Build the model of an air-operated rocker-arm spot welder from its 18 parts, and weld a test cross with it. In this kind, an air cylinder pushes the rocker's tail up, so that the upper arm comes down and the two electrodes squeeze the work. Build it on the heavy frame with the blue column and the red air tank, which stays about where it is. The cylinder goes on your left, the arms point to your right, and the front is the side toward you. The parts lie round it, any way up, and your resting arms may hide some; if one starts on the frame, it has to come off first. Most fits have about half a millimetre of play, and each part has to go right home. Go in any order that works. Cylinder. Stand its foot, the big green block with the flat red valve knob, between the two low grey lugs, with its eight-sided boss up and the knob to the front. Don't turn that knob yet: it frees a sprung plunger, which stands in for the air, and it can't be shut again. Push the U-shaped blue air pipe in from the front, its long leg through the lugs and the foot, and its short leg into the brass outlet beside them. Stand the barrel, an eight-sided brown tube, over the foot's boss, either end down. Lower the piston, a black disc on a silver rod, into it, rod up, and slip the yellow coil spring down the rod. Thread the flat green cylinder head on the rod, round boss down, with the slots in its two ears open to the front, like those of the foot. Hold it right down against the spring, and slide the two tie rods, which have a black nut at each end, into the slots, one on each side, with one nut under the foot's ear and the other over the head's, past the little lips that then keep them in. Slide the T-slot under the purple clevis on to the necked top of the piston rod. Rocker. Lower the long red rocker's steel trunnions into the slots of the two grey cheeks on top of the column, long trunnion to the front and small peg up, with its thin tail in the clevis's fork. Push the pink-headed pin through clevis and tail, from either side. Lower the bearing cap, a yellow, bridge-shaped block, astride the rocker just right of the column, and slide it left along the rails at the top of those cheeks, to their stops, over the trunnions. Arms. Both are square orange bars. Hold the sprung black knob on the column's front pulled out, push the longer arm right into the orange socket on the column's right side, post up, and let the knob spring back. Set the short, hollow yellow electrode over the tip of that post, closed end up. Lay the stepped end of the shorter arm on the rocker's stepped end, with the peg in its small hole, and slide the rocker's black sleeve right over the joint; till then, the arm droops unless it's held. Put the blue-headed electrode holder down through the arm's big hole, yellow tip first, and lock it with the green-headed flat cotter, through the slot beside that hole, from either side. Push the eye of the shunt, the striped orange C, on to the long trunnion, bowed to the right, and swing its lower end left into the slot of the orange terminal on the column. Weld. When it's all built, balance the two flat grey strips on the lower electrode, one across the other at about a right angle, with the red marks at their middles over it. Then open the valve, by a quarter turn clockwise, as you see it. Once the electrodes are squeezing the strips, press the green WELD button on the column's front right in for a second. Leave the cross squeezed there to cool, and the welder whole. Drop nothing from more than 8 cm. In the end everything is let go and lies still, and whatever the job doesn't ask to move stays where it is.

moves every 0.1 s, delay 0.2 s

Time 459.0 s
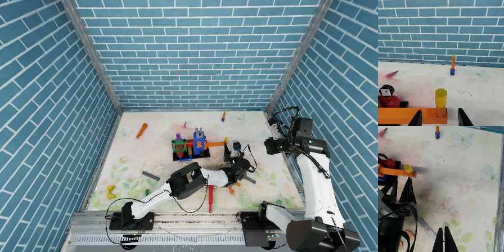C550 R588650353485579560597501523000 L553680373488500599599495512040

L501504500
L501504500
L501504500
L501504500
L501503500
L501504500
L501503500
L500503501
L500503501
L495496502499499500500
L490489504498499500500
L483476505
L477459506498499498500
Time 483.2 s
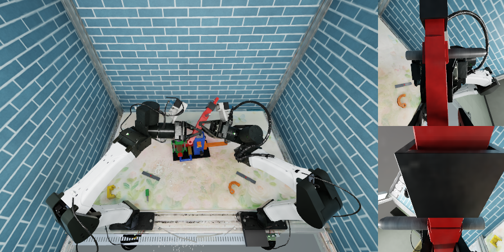C550 R507607347407465509476578557018 L508612340597521513524422442018

L500500499500501500483
L500500499500501500483
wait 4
R500501500500500500518
R500501500500500500518
R500501500500500500516
L499497499
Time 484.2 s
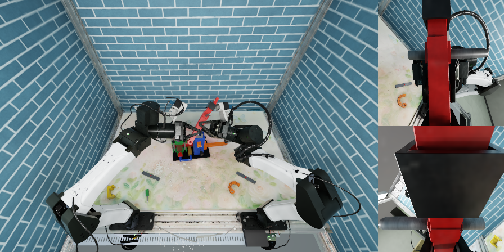C550 R507607347407465509476578558034 L508613340597521512524422443018

L499496498
L499496498
R508504500 L499496498
R515507500 L499496498
R514507498 L499497498
R515506496 L499496499
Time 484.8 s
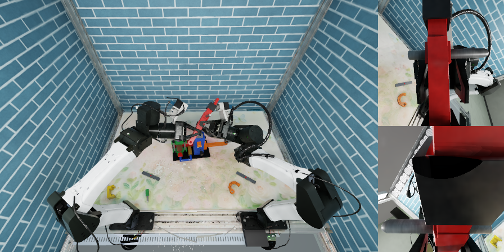C550 R508607347407465510476578558035 L508613340597521512524421443018

R515504492 L499496500
R516504492 L499496500
R512501491 L499496500
R510499491 L499496500
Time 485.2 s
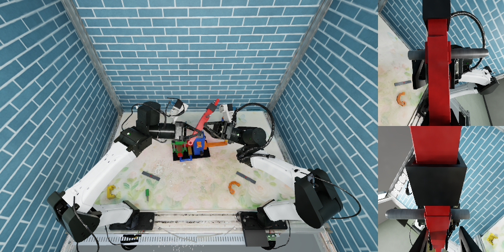C550 R513611348407465511477579558035 L508613340597521511524421443018

R509499491 L499496500
R511501492 L499496500
R511502493 L500496499
R511502493 L500497499
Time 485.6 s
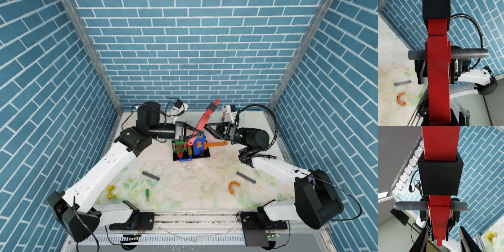C550 R515611347407465510477578558035 L508613340597521511524421443018

R509501493 L499497500
R506500493 L499497501
R504499493 L500498501
R503499494
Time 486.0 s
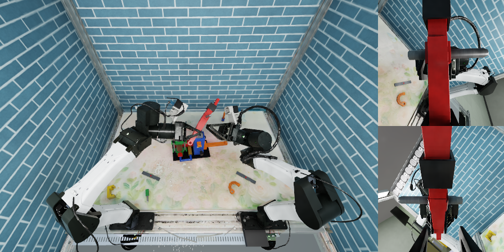C550 R517612347407465510476578558035 L508612340597521511524422442018

R503500495
R503501496
R502500497
R501500498
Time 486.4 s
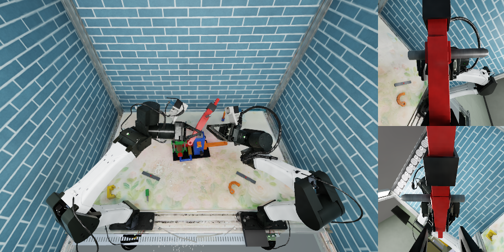C550 R518611346407464509476578558035 L508612340597521511524422442018

hold
hold
hold
hold
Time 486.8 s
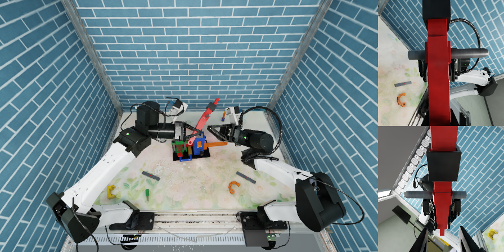C550 R518611345407464509475578557035 L508612340597521512524422442018

hold
R500508500499502495500
R499515500498502491500
R502520494498504487500
R504523491498504485500
R508527489498506484500 L499509507505499505490
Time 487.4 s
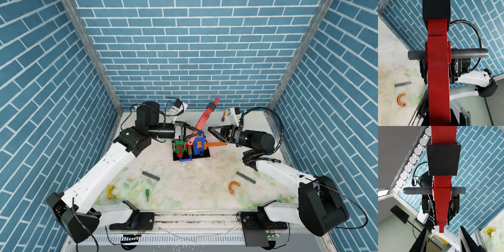C550 R519612344406468510479579558035 L508612340597521512524422442018

R510529490498508484500 L498518515510498510490
R512532500498512484500 L499523519511499513490
R514533509499515484500 L500530521509500515490
R517533523499519484500 L499534522507500515490
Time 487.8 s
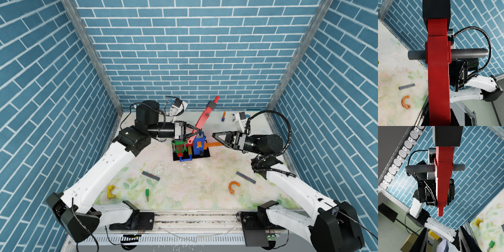C550 R523615338404478515492579561035 L508611341597522514526428436018

R519532533500522484500 L498534520507500515490
R521528539500523483500 L496535523509501517490
R523522540502523483500 L496537527512503519490
R526516539504522482500 L494541530513505521490
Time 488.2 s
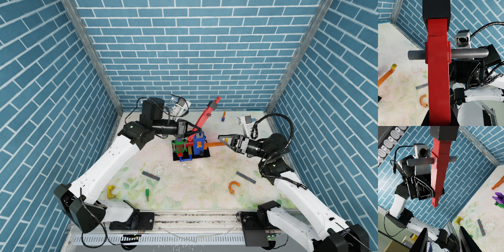C550 R529622342405491531513578562035 L508617348593531517534439429018

R527515537504521481500 L492546529512506523490
R529517534503520480500 L490548526511508524490
R531519532501519479500 L489548523511509524490
R533520527500518478500 L487548520510511524490
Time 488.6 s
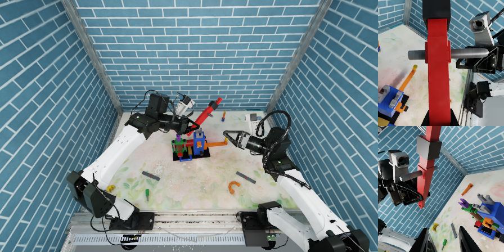C550 R537628353414505551538572557035 L507624358588544521540458419018

R534521524500516477500 L485549517509513524490
R535522519499514475500 L484549515507514523490
R536522516498513475500 L482549512506516523490
R537521511496511474500 L482549509504517522490
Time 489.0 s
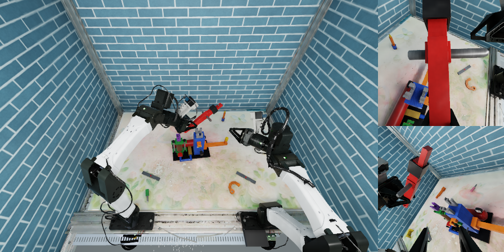C550 R549634361430523568565561546035 L504635368578559521538482409018

R538522507495510474500 L481548507503517521490
R538522502494508473500 L482545504501516519490
R538523498492507473500 L483542502499514516490
R538522493491505473500 L486537500497512513490
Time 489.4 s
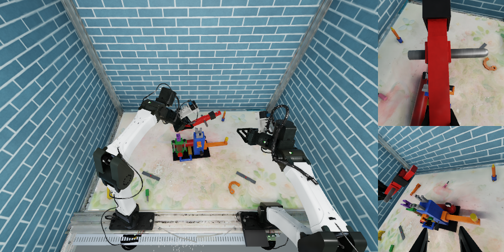C550 R559639364444538574580547536035 L501643374570569518528498404018

R538521490489504473500 L488534499497510511490
R537521485488502474500 L491535497494508508490
R534519482487500475500 L492536495492506507490
R524515484489499481500 L493532493490503505490
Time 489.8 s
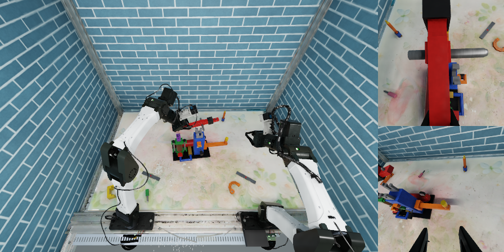C550 R573646362464558573593526526035 L498650378564576516516508402018

R520512484489498484500 L494527491489502504490
R517510484490497486500 L494523489489501503490
R517508485491498487500 L495522488489500503490
R514506486492497489500 L495522488488500503490
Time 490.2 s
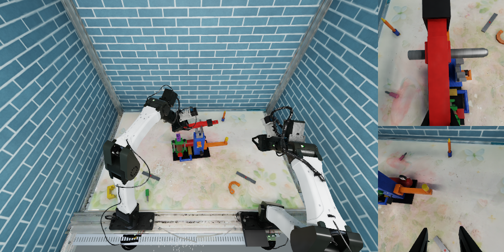C550 R579650358474569568596514523035 L498653379562577515513509401018

R509504490493497492500 L495522488488500503490
R509500493495498494500 L495521489489500503490
R508498495496499495500 L497516490491500502490
R509496495496500495500 L499508492494500500490
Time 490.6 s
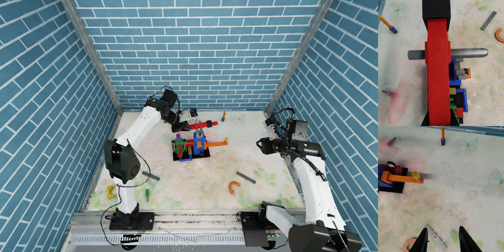C550 R584652354481576562597505524035 L497656378561579511513505401018

R508495496497500496500 L500501494497500499490
R509495497497500496500 L500501495
R507496497497499497500 L501499496
R504497498497499498500 L502496500
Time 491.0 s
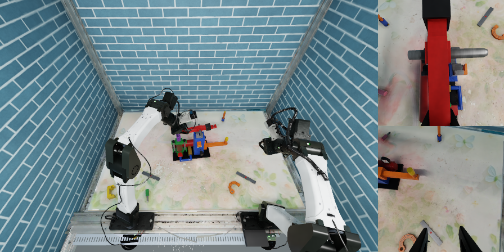C550 R587651353484577561597502522035 L496659376559580507513500401018

R501498498498498499500 L502495501
R500498499 L502496501
R500498499 L502496501
R499497500 L501496501
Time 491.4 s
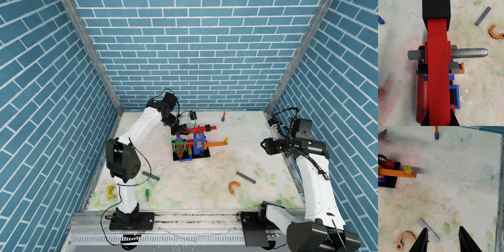C550 R588651353486578561597501522035 L496659376560580507512499401018

R499498500 L501496502
L501497502
L501497502
L501497501
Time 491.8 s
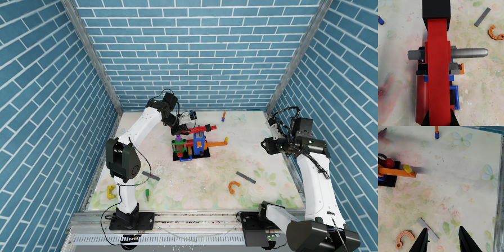C550 R588650353485579560597500523035 L496659376560580506513498401018

L501497501
L500498500
L500498500
L500498500
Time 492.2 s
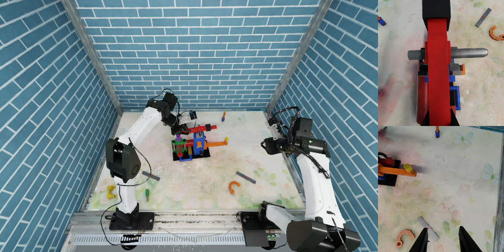C550 R588650353485579559597501524035 L496659376561579507513499401018

L500498499
L500498500
L500498499
L500498500
L500498500
L500498500
hold
L500498500
L500498500
L500498500
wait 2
L499500500
L500502500
L500504499
L500506499501501500490
L499507499
L499507499
L500506499
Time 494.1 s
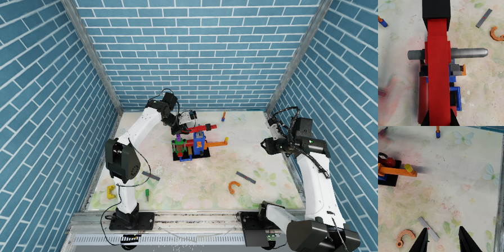C550 R588650353485579559597501524035 L496659376561579508513501401018

L500507498
L499506498
L499506498
L499504499
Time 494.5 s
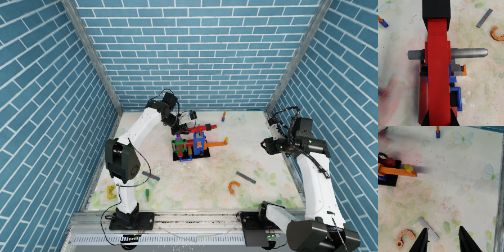C550 R588650353485579559597501524035 L497659376561579508513501401018

L500503499
hold
L500502500
L500502500
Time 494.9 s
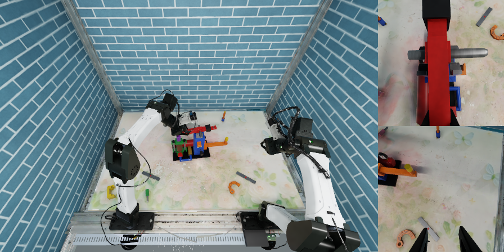C550 R588650353485579559597501524035 L496660376561579508512500401018

L500503500
L500504500
L500504500
L500503501
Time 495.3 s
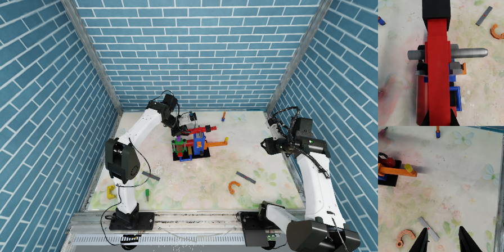C550 R588650353485579559597501524035 L496661376561579508512500401018

L500503501
L500503501
L500503500
hold
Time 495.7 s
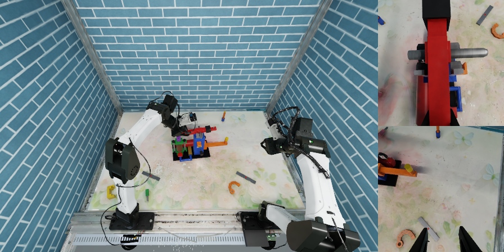C550 R588650353485579559597501524035 L496662376561579508512500401018

hold
hold
hold
L500501500
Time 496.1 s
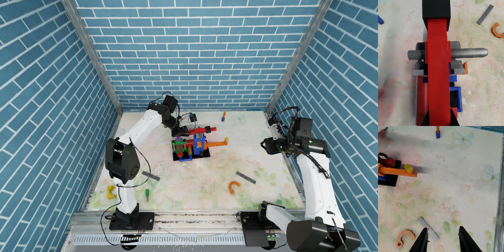C550 R588650353485579559597501524035 L496663376561579508512500401018

L500503500
L500505500
L500506500
L500507500
L500510500
L500512500
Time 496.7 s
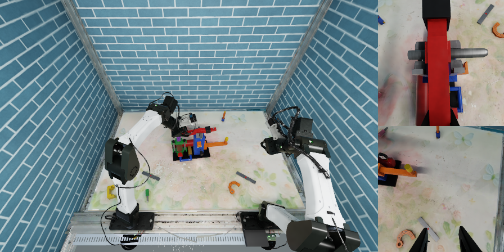C550 R588650353485579560597501524035 L496663376561579508512501401018

L500512500
L500510501
L500509500
L500508500
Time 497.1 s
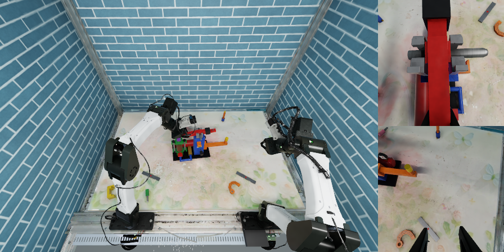C550 R588650353485579560597501524035 L496666376561579508512501401018

L500509500
L500511500
L500513500
L500515500497500502490
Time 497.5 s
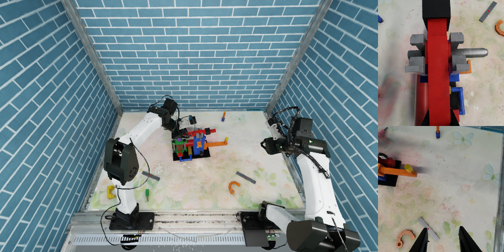C550 R588650353485579560597501524035 L496667376561578509512502401018

L500517500497500502490
L500519500497500502490
L500520500497500502490
L500500500500500500490
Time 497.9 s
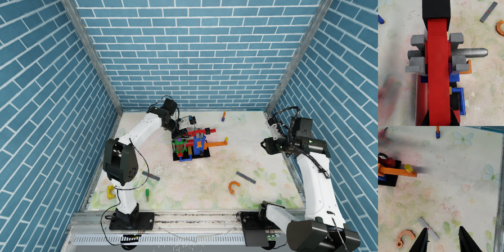C550 R588650353485579560597501524035 L496667376562578510512503401018

hold
hold
hold
L500501500500500500532
L500501500500500500532
